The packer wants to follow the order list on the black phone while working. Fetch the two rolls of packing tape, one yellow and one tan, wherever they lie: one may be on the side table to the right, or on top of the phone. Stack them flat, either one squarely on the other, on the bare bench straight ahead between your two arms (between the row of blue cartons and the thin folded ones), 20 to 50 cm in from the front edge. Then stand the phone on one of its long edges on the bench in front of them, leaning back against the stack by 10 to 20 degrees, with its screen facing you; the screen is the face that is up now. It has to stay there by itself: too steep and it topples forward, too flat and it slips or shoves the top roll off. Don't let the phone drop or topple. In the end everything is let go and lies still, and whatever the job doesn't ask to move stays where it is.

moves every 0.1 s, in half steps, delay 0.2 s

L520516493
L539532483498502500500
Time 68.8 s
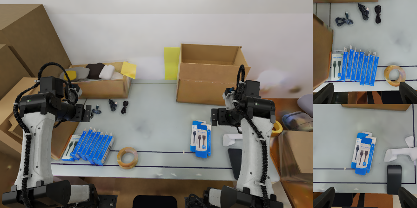C549 R570639350499588548600502498094 L417637355502586550600499497094

L557544476494508502493
L560536474494510504493
L559534476496508506500
L535520486498502506500
L533524484496504506491
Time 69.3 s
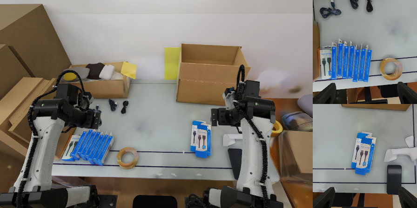C549 R570639350499588548600502498094 L427646351506590542599498489088

L537528484494506506491
L554542474487514509495
L539528479490510507500
L537530482490508507491
L541540479486508507491
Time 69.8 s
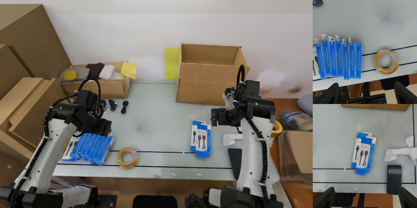C549 R570639350499588548600502498094 L438654346507594534598501478079

L554554472481514509500
L541540481484510507500
L537542484484508507491
L543546481485508509491
L556556474481514509500
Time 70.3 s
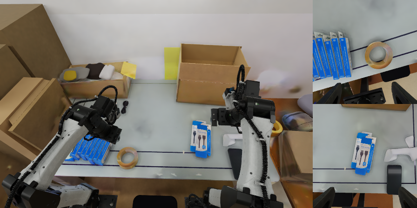C549 R570639350499588548600502498094 L448662342506597524595502468069

L541544481485510509500
L537544484484508507492
L543548481484510507492
L556560474479516509495
L541548479482512507500
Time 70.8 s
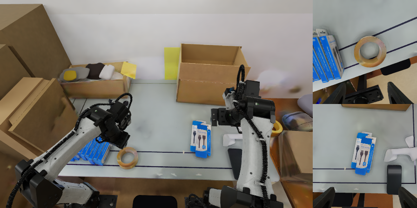C549 R570639350499588548600502498094 L457670338504599514591502459058

L533550482484508505495
L527548482488506503495
L529554480486506503500
L529552482486506503500
L523542486488504501500
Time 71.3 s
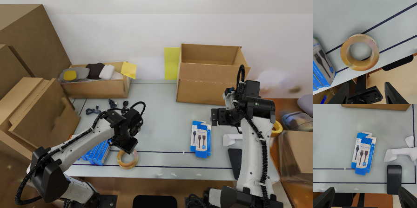C549 R570639350499588548600502498094 L464680335499600505587503451051

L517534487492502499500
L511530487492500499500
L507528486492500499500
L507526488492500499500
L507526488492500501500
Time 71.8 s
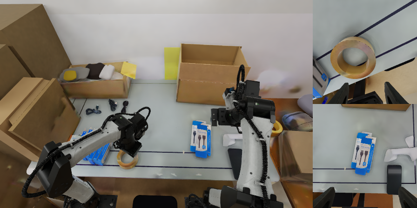C549 R570639350499588548600502498094 L467687335499600503585503448051

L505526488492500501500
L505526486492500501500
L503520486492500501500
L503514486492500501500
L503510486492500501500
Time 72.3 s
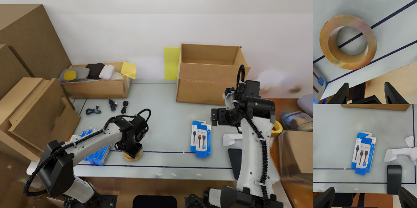C549 R570639350499588548600502498094 L468690335499600503585503448051

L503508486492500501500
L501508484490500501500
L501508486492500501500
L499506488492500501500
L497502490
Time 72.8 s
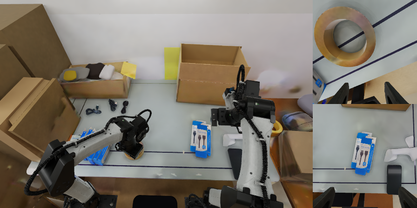C549 R570639350499588548600502498094 L468691334500600502585502448051

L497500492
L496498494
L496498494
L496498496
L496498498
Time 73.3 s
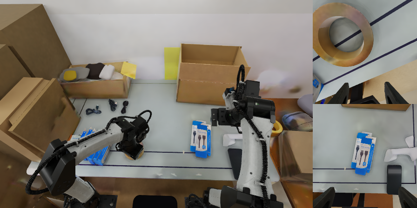C549 R570639350499588548600502498094 L469692333500600500585500448051

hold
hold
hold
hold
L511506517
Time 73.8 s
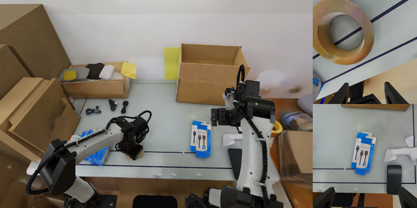C549 R570639350499588548600502498094 L468692333499600499585500448051

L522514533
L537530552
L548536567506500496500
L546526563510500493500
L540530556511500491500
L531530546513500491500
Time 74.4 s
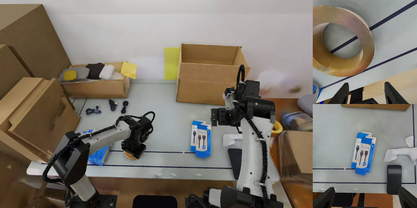C549 R570639350499588548600502498094 L471698336495600494585501448051

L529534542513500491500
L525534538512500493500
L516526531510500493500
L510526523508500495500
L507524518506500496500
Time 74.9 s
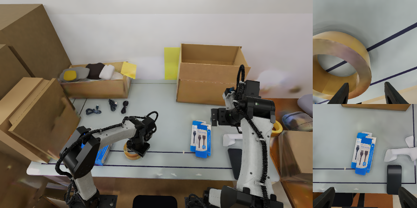C549 R570639350499588548600502498094 L475704341497600497585501448051

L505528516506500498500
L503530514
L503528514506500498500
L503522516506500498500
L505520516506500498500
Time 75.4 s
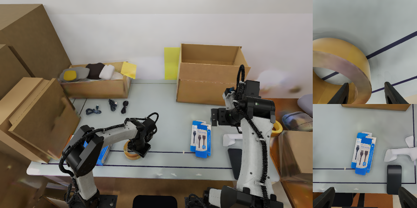C549 R570639350499588548600502498094 L476708342498600497585501448051

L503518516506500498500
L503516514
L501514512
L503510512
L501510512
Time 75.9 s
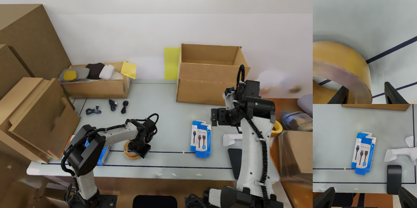C549 R570639350499588548600502498094 L476710342498600498585500448051

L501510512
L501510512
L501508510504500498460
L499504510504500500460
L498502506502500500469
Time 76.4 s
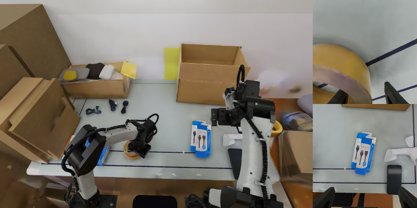C549 R570639350499588548600502498094 L477711343499600498585500448041

L500500504502500500479
L500500502500500500479
L500500502500500500479
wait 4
L500476502
L500450504
L522424525502514500490
L541400541502526500490
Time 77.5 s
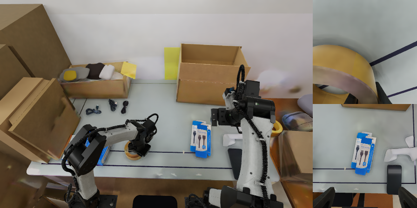C549 R570639350499588548600502498094 L476711343499600498586500448022

L556416554502536500490
L553450549496540504490
L538480530493538509490
L538490528491540509490
L544482533494542506490
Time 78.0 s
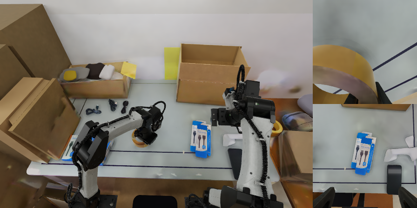C549 R570639350499588548600502498094 L487700356503600503577500436022

L549476537498538504490
L549490537498532502490
L544504527496526504490
L539512521494522504490
L531506508496518504490
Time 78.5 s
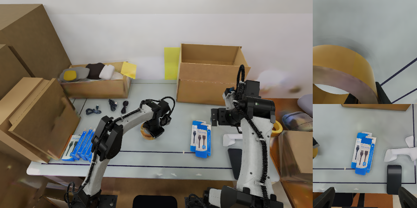C549 R570639350499588548600502498094 L496701367501600501563500422022

L520506497496512504490
L513502489498508502490
L513506489498506502490
L513508491
L514506493
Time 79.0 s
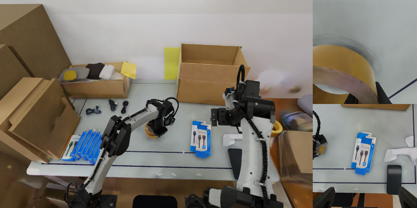C549 R570639350499588548600502498094 L500707371500600499558499418022

L516506493
L516506495
L514508493
L511514491
L509514489
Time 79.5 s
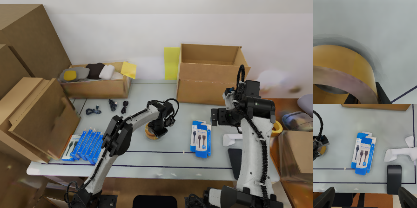C549 R570639350499588548600502498094 L500710371499600499557499418022

L511506489
L511504489
L509504487
L509504487
L509504487
L509504487
L507504489
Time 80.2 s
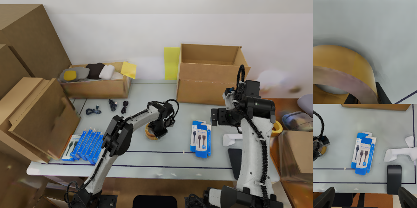C549 R570639350499588548600502498094 L500711371499600499557500418022

L505502492
L505504492
L505504490
R523510509 L504502496498502498525
R545520519 L500504500498502498525
R566530530500504500500 L500486500498502498521
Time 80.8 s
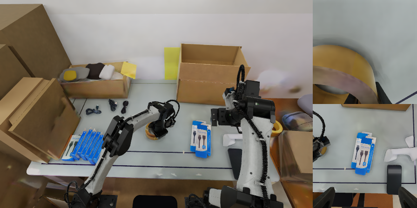C549 R570639350500588548600502498094 L500711371498600500556501417024

R573538539500502500500 L500466500
R573538545504500500500 L500448502
R546524535506496500500 L500450502
R549522537508498499491 L492430499500496498500
R553522539508502499491 L481418491
